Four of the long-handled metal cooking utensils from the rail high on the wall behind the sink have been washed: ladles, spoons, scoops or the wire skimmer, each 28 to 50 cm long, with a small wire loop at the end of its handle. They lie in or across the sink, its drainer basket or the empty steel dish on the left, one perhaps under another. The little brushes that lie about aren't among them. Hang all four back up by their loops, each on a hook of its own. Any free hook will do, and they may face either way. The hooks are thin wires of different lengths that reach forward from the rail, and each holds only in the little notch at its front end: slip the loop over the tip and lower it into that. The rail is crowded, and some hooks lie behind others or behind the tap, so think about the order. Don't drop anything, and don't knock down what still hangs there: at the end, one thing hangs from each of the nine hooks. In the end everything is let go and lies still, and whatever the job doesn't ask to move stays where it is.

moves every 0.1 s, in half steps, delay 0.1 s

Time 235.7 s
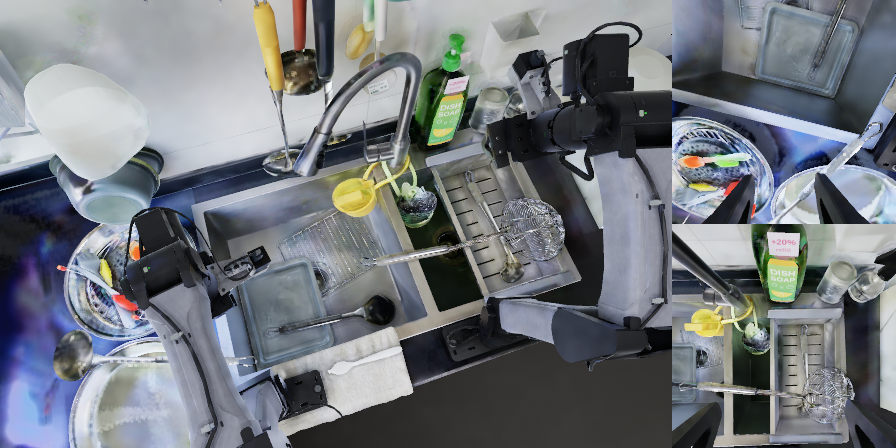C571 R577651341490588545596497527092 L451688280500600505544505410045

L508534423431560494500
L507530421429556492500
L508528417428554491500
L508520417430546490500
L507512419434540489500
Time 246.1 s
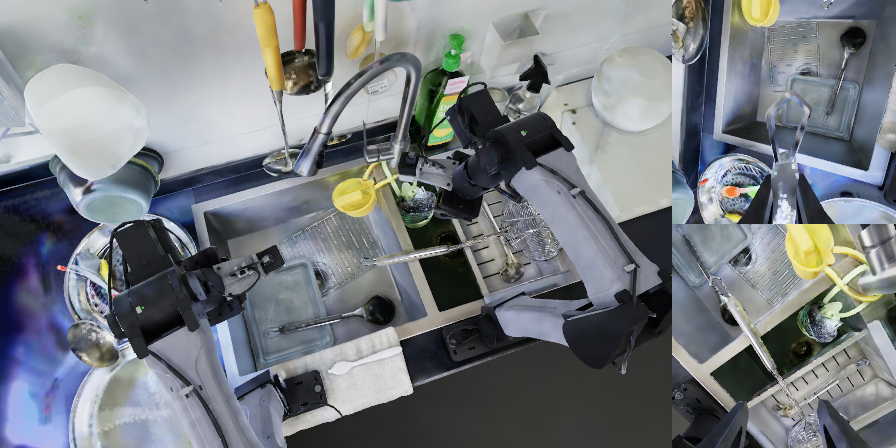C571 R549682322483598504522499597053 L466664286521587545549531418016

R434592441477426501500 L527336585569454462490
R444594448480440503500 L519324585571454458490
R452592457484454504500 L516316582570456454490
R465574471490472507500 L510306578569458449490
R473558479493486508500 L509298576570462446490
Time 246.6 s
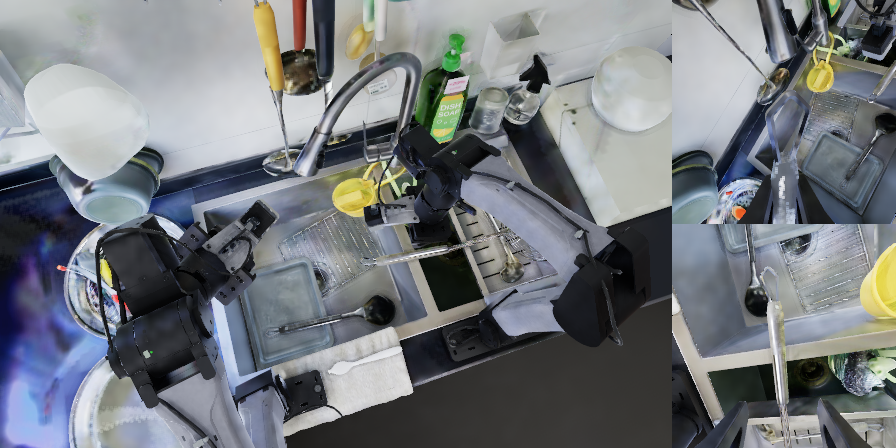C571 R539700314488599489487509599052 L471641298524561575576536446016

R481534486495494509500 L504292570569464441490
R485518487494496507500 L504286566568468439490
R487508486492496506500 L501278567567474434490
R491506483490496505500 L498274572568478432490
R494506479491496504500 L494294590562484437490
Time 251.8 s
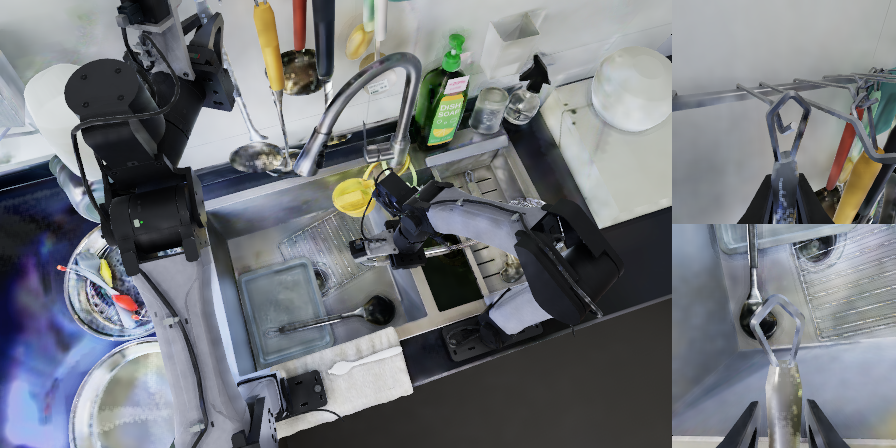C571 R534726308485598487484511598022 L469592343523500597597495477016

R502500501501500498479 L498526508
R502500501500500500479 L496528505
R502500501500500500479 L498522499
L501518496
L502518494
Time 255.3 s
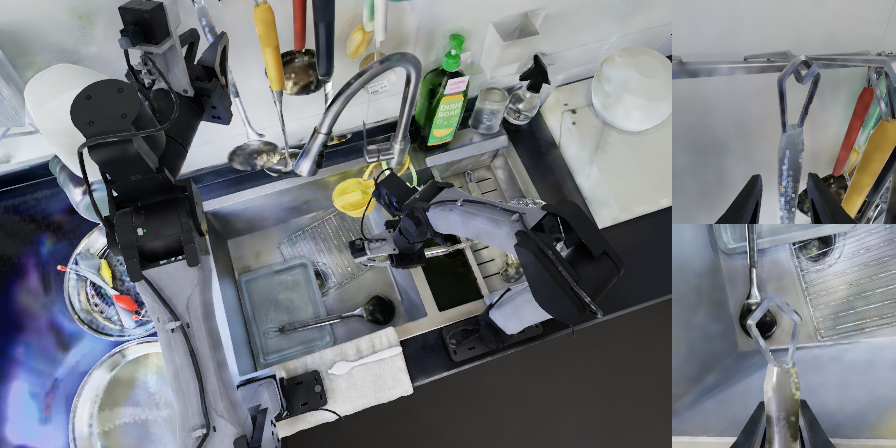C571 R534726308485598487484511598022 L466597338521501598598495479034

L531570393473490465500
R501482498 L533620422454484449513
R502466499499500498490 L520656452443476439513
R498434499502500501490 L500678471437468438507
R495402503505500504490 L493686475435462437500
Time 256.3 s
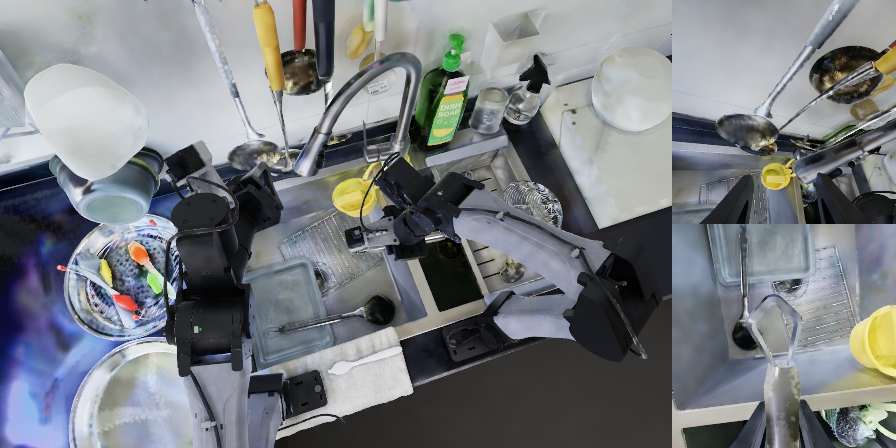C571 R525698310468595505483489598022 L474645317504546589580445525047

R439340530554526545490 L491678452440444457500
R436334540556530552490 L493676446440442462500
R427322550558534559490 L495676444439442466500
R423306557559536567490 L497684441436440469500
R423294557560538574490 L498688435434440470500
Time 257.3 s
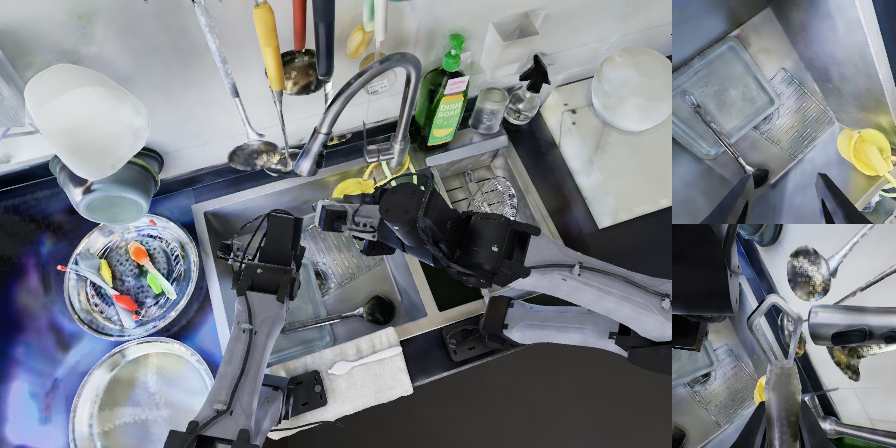C571 R505651315437549560530443577022 L478710300491596528522475594047

R463246533539546601490 L520660410439440486500
R471254529533544601490 L525652416446444486500
R477258522527542602490 L527646416451446488500
R487262517521540606490 L522626431464456489500
R494264515516538609490 L517610442473466492500
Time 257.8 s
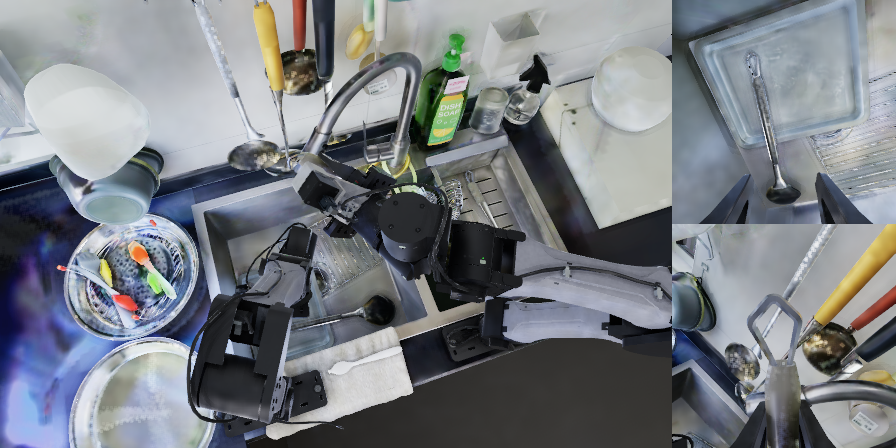C571 R495622318439510579566452557022 L481741287494600492492508599047

R491280516507534610490 L512582460485478494500
R489296518500530613490 L507564469490486497500
R478336527492524604490 L504536472492490498500
R467374534486516596490 L501520469490494499500
R463408541484510577490 L499510462487494500500
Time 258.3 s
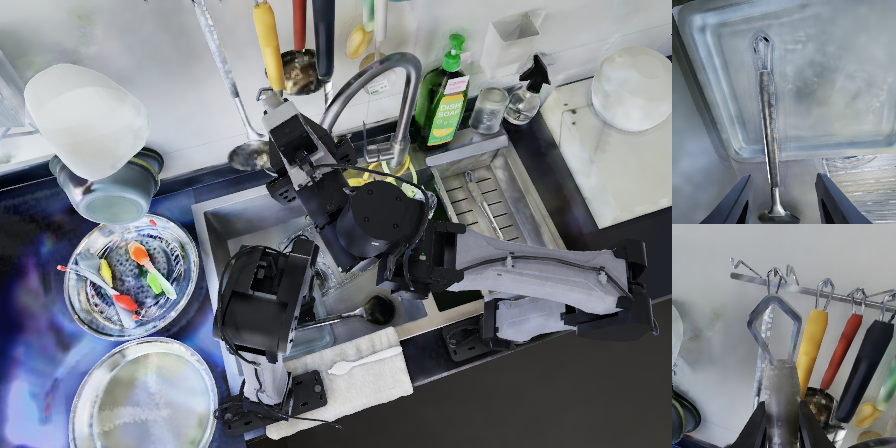C571 R484600323456486589590488542022 L482752288498600493486507599047

R461426547482504561490 L497508453483494501500
R475434543485502546490 L494508448480494503500
R488442540486502533490 L495508446479496502500
R501454523491500524490 L496506451480496503500
R507460512496500520490 L495504459482498503500
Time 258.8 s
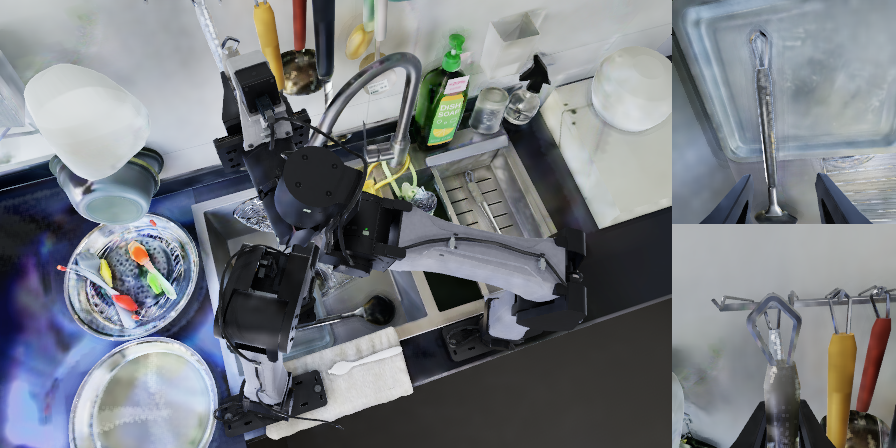C571 R475595330461487591591508540022 L482753286499600491484508598047

R511464505499498518490 L494500469487498502500
R512460503501500519490 L496500478491498502500
R513456504502500521490 L496498486494500500500
R513454504502500521490 L498498493
R513456504503500520490
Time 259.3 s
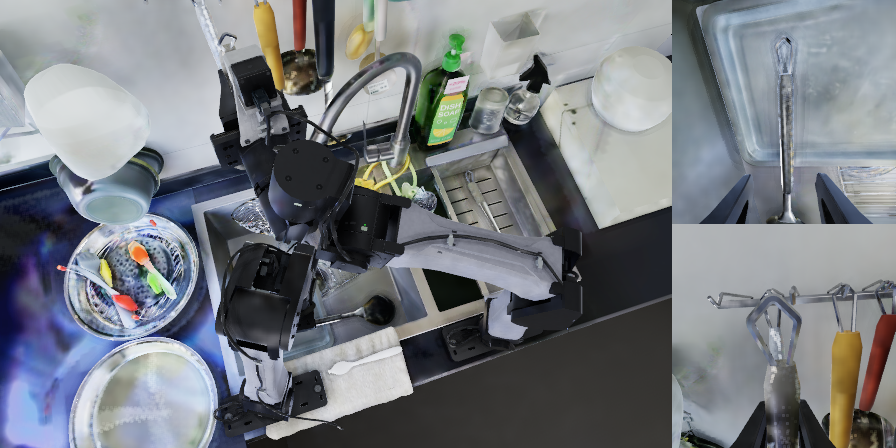C571 R475595331461488591591509540022 L482753282498599485483514598047

R510464501501500517490
R506478500503498511490 L500500506
R501490498502498507490 L500500506
L500500506
R496502499 L500500506
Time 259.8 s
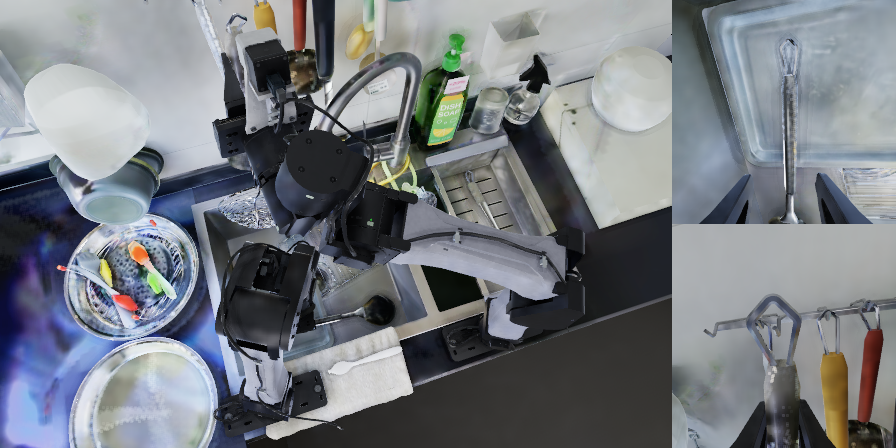C571 R477590331463485592591515539022 L482753282498599485483515597047

R496504499 L500500506
R496506499 L501500504
R494506500 L500500506
R494508500 L501500504
R494508500 L501500504
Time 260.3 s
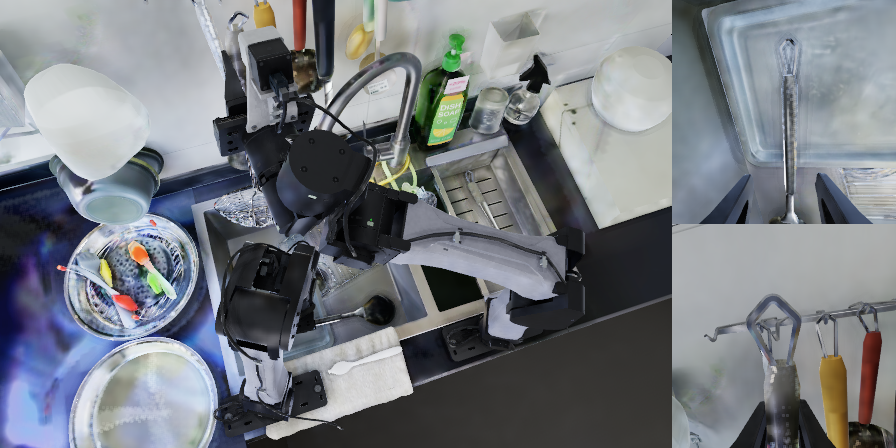C571 R477590331463484592590517539022 L482753282498599485484515598047

R494508500 L501500504
R496506499 L501500504
R496504499 L501500504
L501500504
L501500504
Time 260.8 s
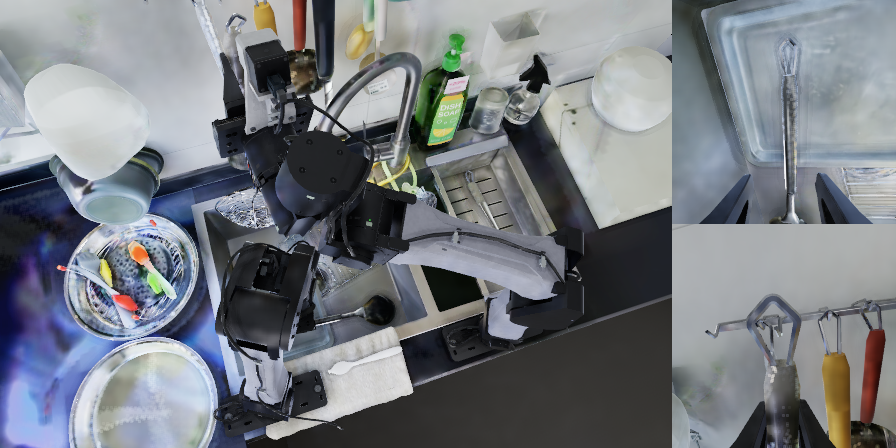C571 R477591331462484591590516540022 L482753282498599485484515598047

L501500504
R496502507 L499512504504498499500
R494502513 L498524501509498498500
R490504520 L492548498516496496500
R489500522 L488568492520494495500
R490496520 L491576495518494495500
R493486517 L500574515518496495500
R500478508500498506490 L505562533520498495500
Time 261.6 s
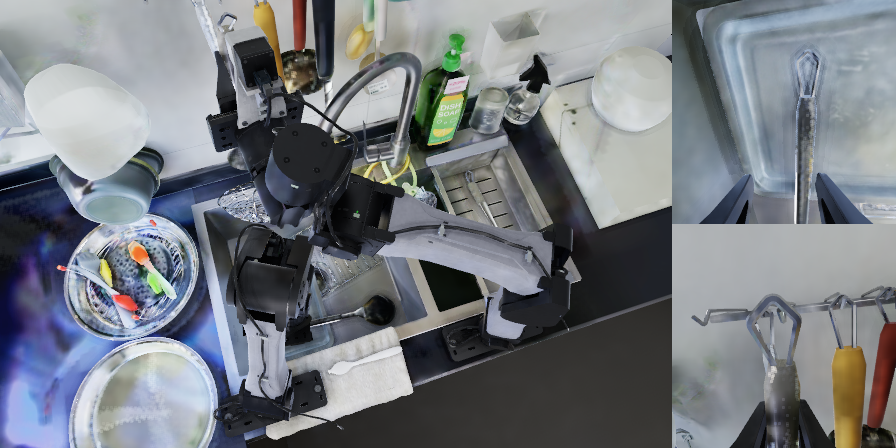C571 R474594335462486591591513540022 L480766276499599486481514597047

R505478504500498506490 L507552533520500497500
R506480500 L506540535518498497500
R507480498 L505530533516498496500
R507482498 L505518526513498498500
R509482498 L503508520511498499500
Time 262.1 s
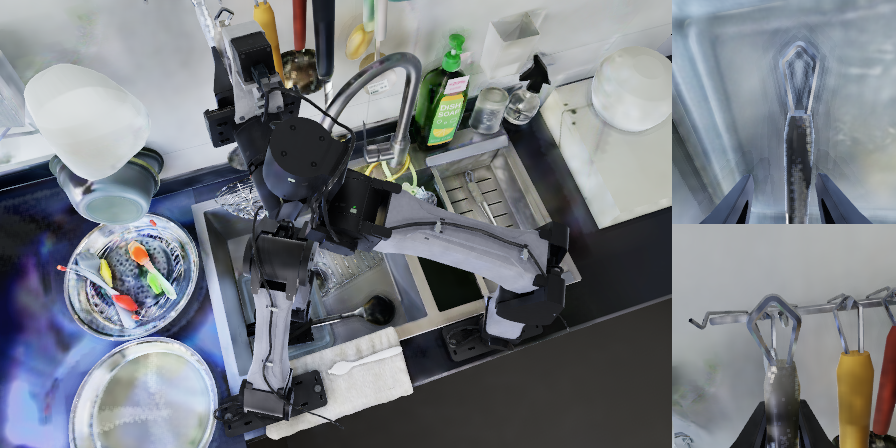C571 R473594336462485591590513540022 L480774279500600491482509598047

R507484498 L502502513507498498500
R504490499 L502502509
R499496502 L500502506
R494500505 L500502506
R491504508 L501502504
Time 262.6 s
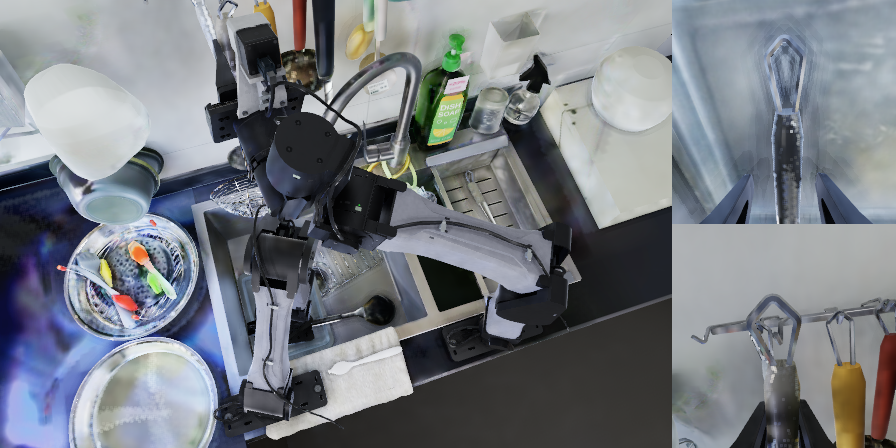C571 R474591336462484591590516541022 L480774280500600493482507598047

R488506511
R486508513 L500500500502500501460
R486506511 L499500498500500500460
R488508511 L500500500499500502472
R488510513 L500500500500500500483
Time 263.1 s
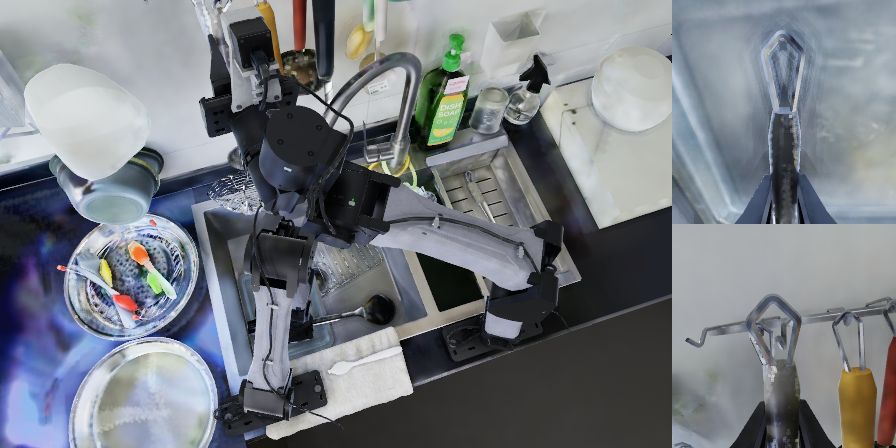C571 R473591338462484591590516540022 L481774281501600495482506598018

R486512519 L499500498499500502483
R485514523 L499500496499500502483
R482514526
R482516526
R487516515502498492490
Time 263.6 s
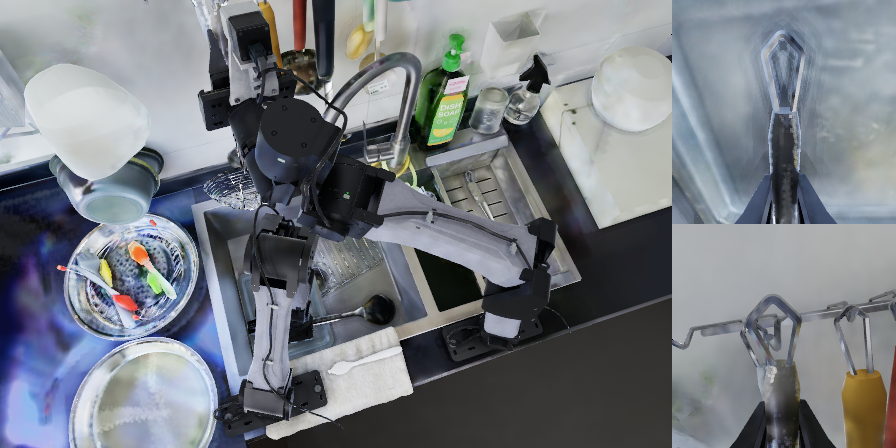C571 R471593342463485592590516539022 L481774281501600495482506598018

R496514505505498491490
R504514501508498488490
R508520502508498486490
R508518500506498485490
R505514497506498487490
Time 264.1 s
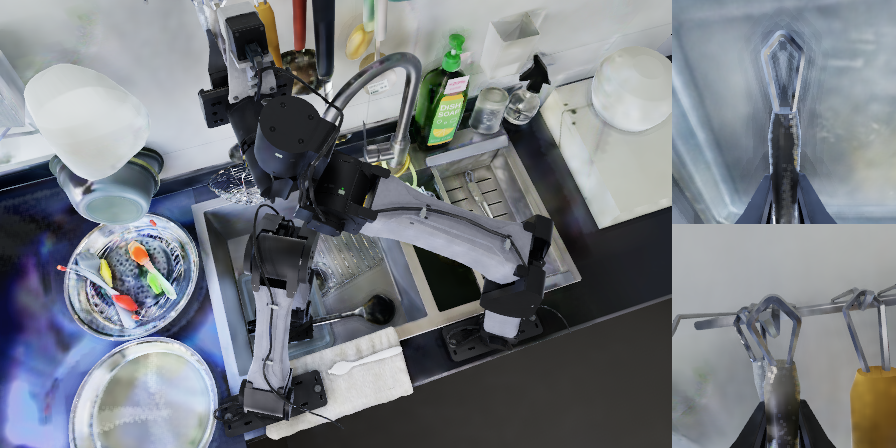C571 R471595343462484591590514540022 L481774281501600495481506598018

R501512496503498488490
R502512494503498488490
R502512494503498488490
R502512494503498488490
R501510496503498490490
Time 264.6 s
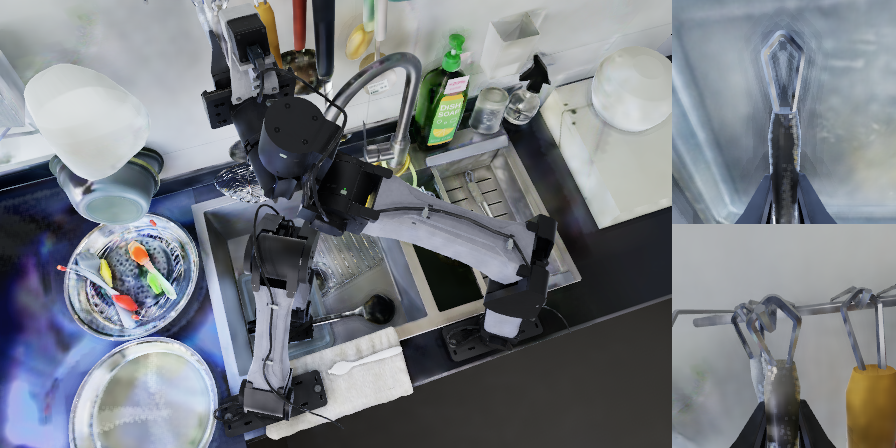C571 R472595343461483590590511541022 L481774281501600495481506598018

R501510496500500494490
R499510496
R501510498
R500508500
R500508500
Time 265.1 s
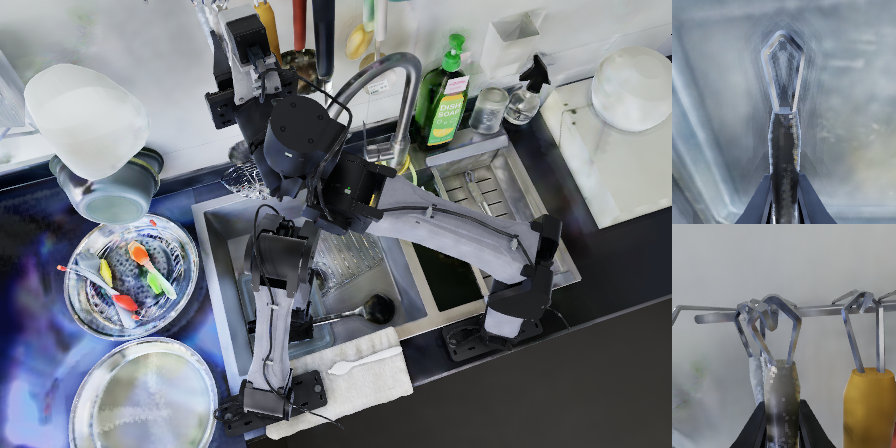C571 R472595343460483590590508542022 L481774281501600495481505598018

R500508500
R500508500
R500508500
R500508500
R500508500
R500508500
R500508500
R500508500
R500508500499500498514 L500482500499500498490
R500506500499500498512 L501464498
R500506500498500499510 L497434503501502502490
R502486501 L496406507500506506490
R513478485504500509500 L487378523505516520490
R520480468504500507500 L482366532506528535490
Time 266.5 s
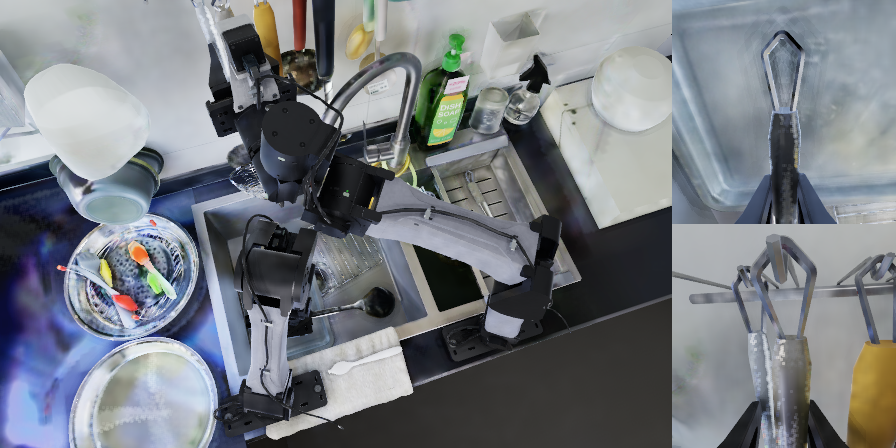C571 R471599343460488591591505541033 L480763287496600503482497598018

R539492438502498507500 L471354527508536544490
R560492416502498507500 L461346532513540548490
R601510432494498500500 L451340532518540545490
R636522463487500494500 L447336532523540544490
R655548497477500487523 L449334531524540545490
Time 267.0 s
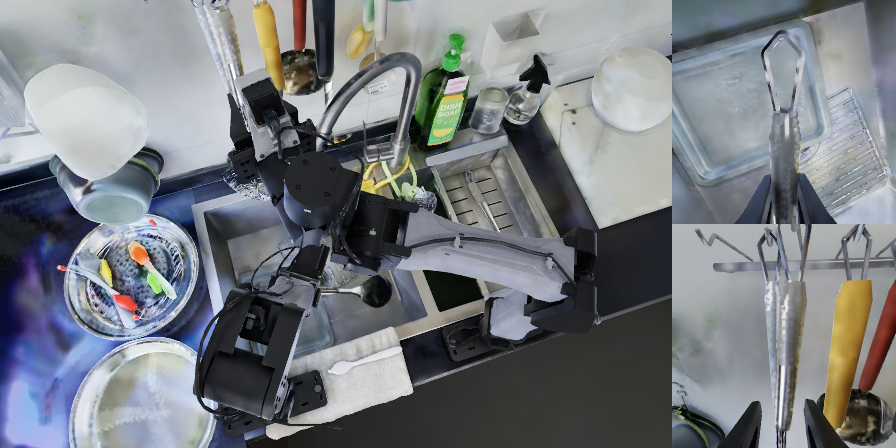C571 R482607329456495590590500544033 L476733298474593525506475597018

R655574518469500478523 L453332534527542543490
R640602528462500472513 L457326533529542544490
R619628527458494467500 L461322534531542543490
R608644523452492465500 L466316532531540544490
R606648523449492466500 L466314530533540545490
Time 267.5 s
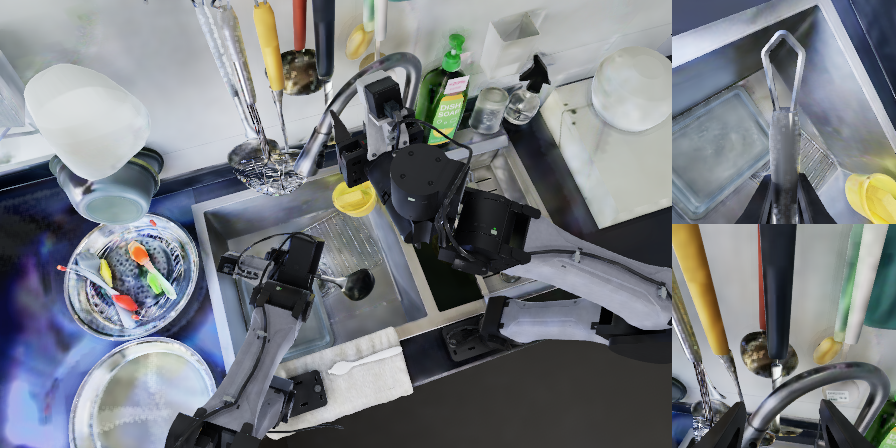C571 R515623335463520591592495538056 L470703305463577552535459584018

R604644522448492470500 L468308524535538546490
R603640520447494474500 L470304518537536546490
R599638517446496478500 L475298514536536548490
R596636514445496480500 L478294510535536550490
R597634512445494482500 L482292505537534552490
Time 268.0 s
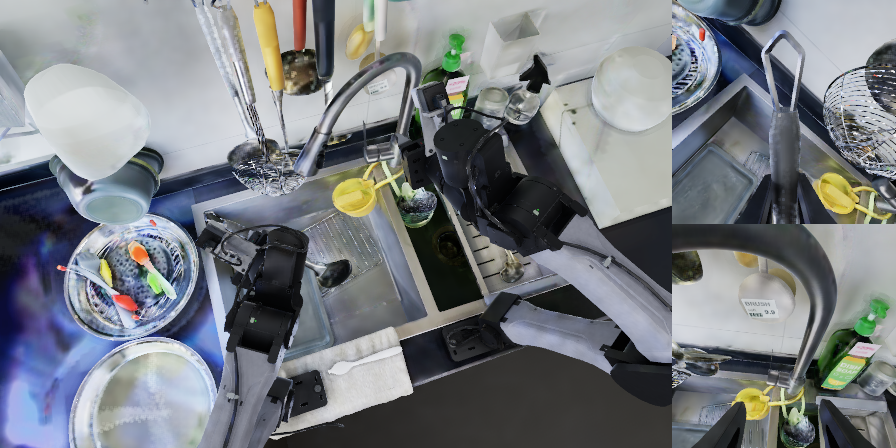C571 R541650342477554581594490533056 L466671309460554574562456565018

R597630512447494482500 L485288502538532555490
R595626509448492487500 L490282499540532555490
R591628510449490489500 L492272498544530557490
R590632512448488491500 L495262496548530558490
R591632510450488494500 L502258494550530558490
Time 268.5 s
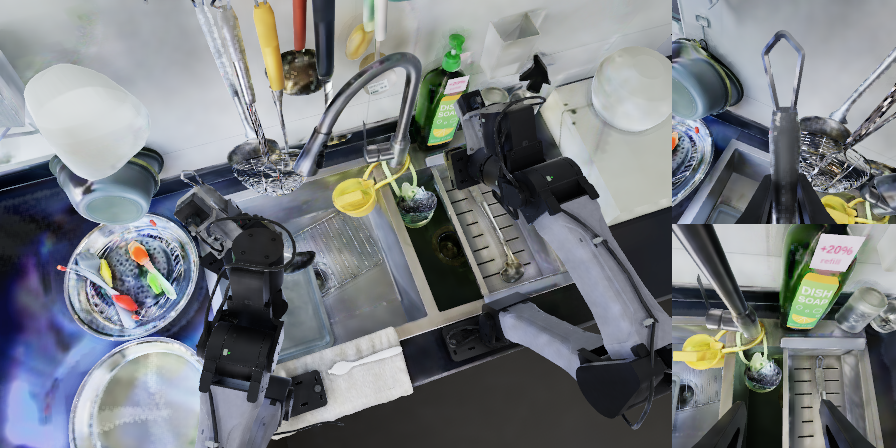C571 R566676346492581558596490527056 L463641310459531586583473549018

R591628510453488497500 L503254497550528563490
R593628511456488500500 L507254504550528565490
R588628511460486503500 L505276526547524562490
R584628512465486504500 L506306550540520555490
R559614519477486506500 L508356565534520541490
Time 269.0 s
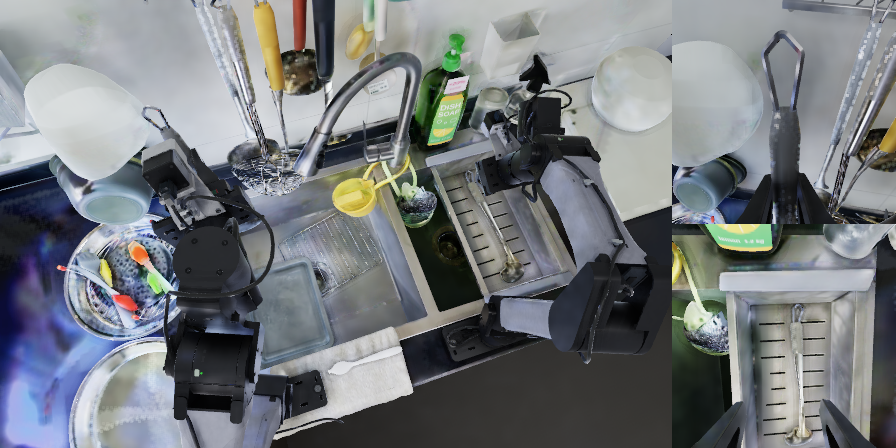C571 R589703346498596527596495526056 L459609314461504592592495539018

R537604530490486505500 L510384565531518528490
R513578535502488507500 L509402546530516517490
R499560537508490507500 L512400524534516512490
R496534534510492507500 L512388495539514509490
R495518530510494507500 L512388481539512509490
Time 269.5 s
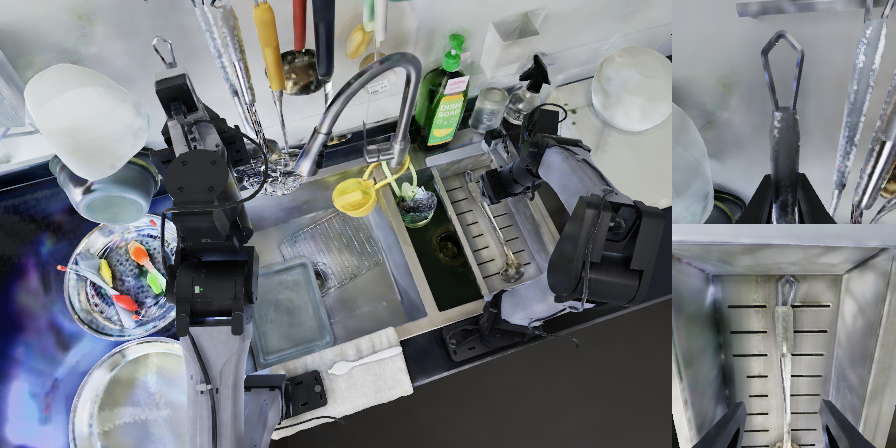C571 R594718347497598519596497529056 L458610331464504593593504536018

R495512524508494509500 L514392473537512509490
R493510517506494508500 L514398473535512508490
R492512514504494507500 L512402472533510508490
R492512512504494507500 L512404472533510508490
R495512509502496507500 L512412474529508507490
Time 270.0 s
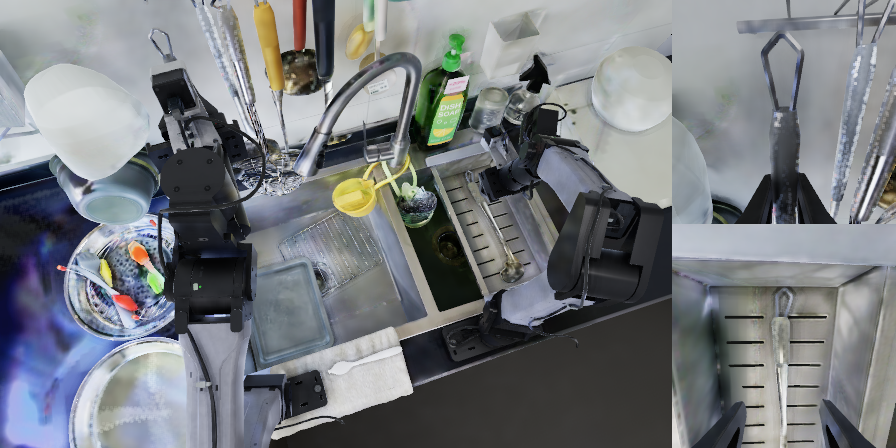C571 R593719350496597522595497531056 L458605330466499594594503534018

R496506505500498506500 L509430476526508505490
L506452479518504503490
L504472485510502501490
L502490494
L501504502
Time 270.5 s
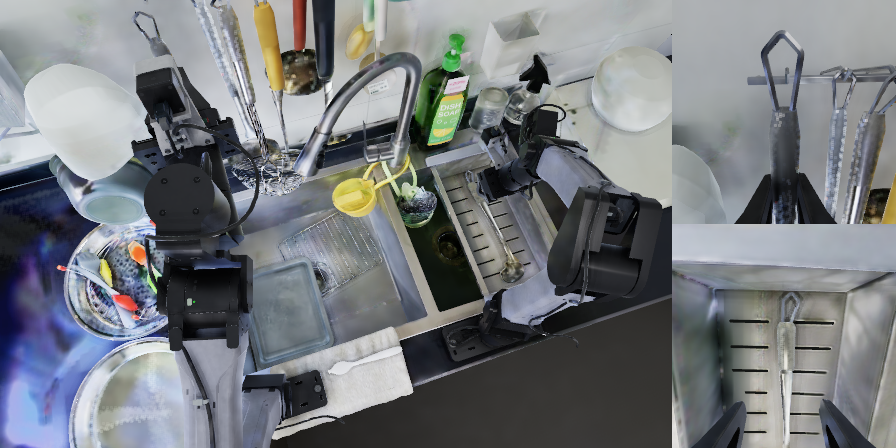C571 R592720350493597522595500532056 L459595327469487594595502532018

R503498503 L501510504
R503498503 L501510504
L501510504
R501496502 L501510504
R501496502 L499510504
R501496502 L499510504
R501496502 L497510503
R501496502 L499510504
R504506495502500499490 L496510515
R508518486502500499490 L495510526
R516538467502500499494 L494510536
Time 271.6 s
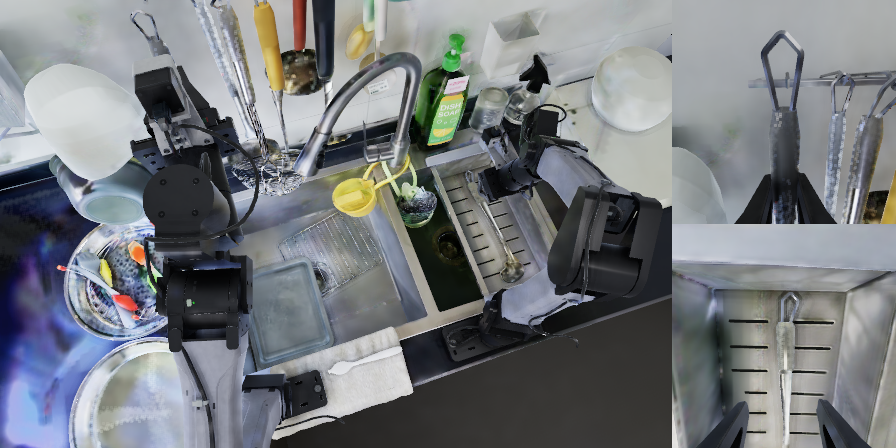C571 R593720350493597523595499531047 L459596328469487594595502531018

R520560447 L493506540
R512570460 L494498527
R502566486506496500500 L494490513
R496558513511496499500 L497484503506500500490
R492560514508496500500 L496482501508500500490
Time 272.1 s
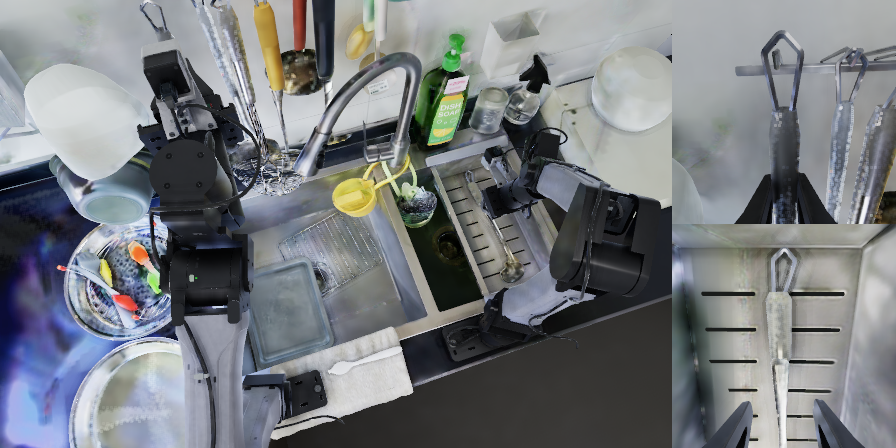C571 R596732344494597521595499530046 L459599333469491595595503532018

R491550510506498502500 L496482501508500500490
R490540507 L496482501506500500490
R489526501 L498486501506500500490
R489518495 L501490502
R488514490 L500496506
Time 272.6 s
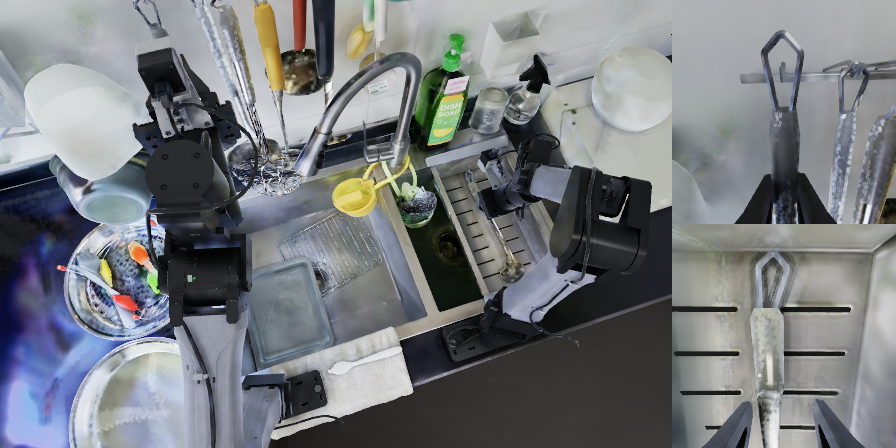C571 R597737347494597524595498530046 L458596332468488594595502532018

R487514486 L499502510
R489512486 L498504514
R492506491 L498502514
R494502498 L499500512
R496500499 L499498510
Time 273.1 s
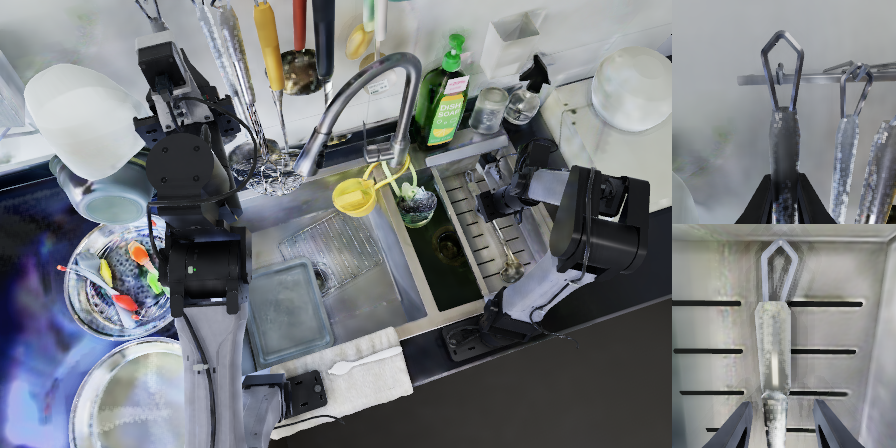C571 R596739346493597524595499530046 L458597335468488594595502532018

R496500499498498499460 L499502512
R499500498498498499460 L498506514
R499500498498500499474 L499510516
R501500498498500499485 L499514518
R501500498498500499485 L499522512
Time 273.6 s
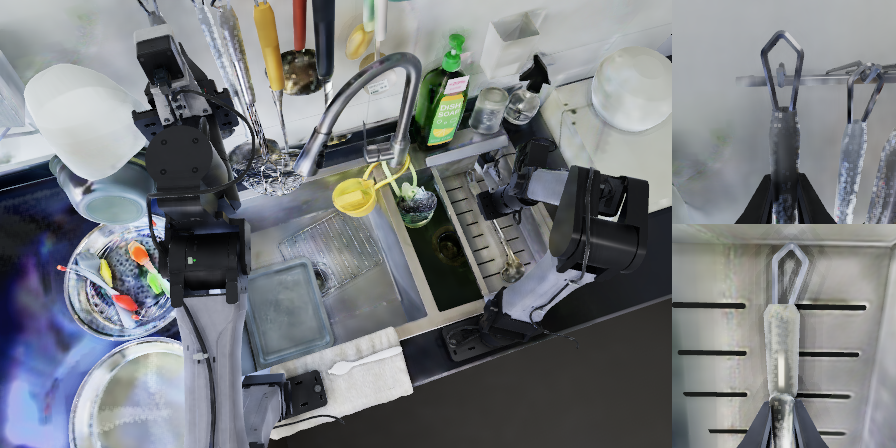C571 R595739346493597524595499531016 L457597337468487594595502533018

R501500498498500499485 L500534506
L501534502
L501536502494502500490
L501522496
L501518496
